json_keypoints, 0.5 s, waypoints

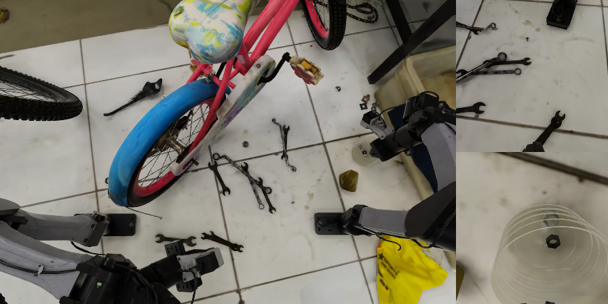R 223 -478 83, -6 1 -100, 46 -89 -4, 13. L -47 38 244, 27 -73 -63, -94 -33 -1, 0. Camera 51 1 874, 21 -1 -98, 0 -100 1
{"right": {"points": [231.2, -479.4, 202.4, 216.0, -463.6, 83.3, 231.0, -492.7, 82.0]}, "left": {"points": [-79.2, 125.3, 319.5, -56.8, 34.7, 243.5, -37.9, 41.4, 243.7]}}

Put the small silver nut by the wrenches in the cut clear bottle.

{"right": {"points": [238.4, -483.3, 181.2, 234.5, -475.4, 61.1, 243.8, -493.0, 61.3]}}
